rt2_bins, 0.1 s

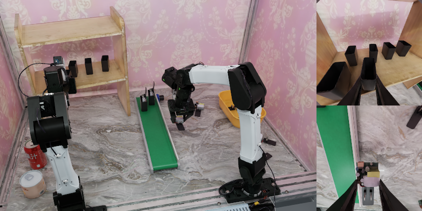R 328 -119 105, 18 5 -98, -2 -100 -5, 48. L 487 322 256, 98 -7 -19, -7 -100 0, 28. Camera -587 152 852, 80 -16 -58, -20 -98 0

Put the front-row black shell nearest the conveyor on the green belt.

0 124 133 133 131 132 141 145 128 128 128 128 128 128 197
